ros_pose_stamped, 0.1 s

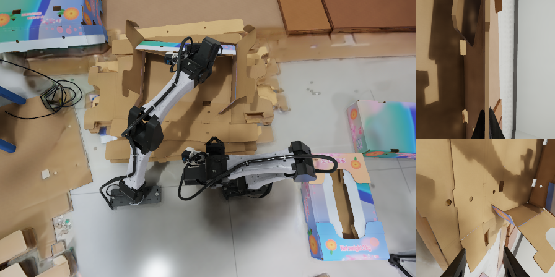R 144 -101 190, 82 -7 -56, 56 -2 83, 41. L 518 -31 277, 88 26 -40, 43 -5 90, 3. Camera -151 -29 1017, 36 -6 -93, -8 -100 3
right_pose: {position: {x: 0.1440, y: -0.1008, z: 0.1896}, orientation: {x: 0.643, y: 0.606, z: 0.312, w: 0.348}}
right_gripper: {position: 0.0409}
left_pose: {position: {x: 0.5181, y: -0.0307, z: 0.2768}, orientation: {x: 0.557, y: 0.624, z: 0.464, w: 0.290}}
left_gripper: {position: 0.0031}

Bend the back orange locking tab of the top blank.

right_pose: {position: {x: 0.1440, y: -0.1008, z: 0.1896}, orientation: {x: 0.644, y: 0.605, z: 0.313, w: 0.348}}
right_gripper: {position: 0.0410}
left_pose: {position: {x: 0.5197, y: -0.0318, z: 0.2687}, orientation: {x: 0.558, y: 0.624, z: 0.464, w: 0.289}}
left_gripper: {position: 0.0000}
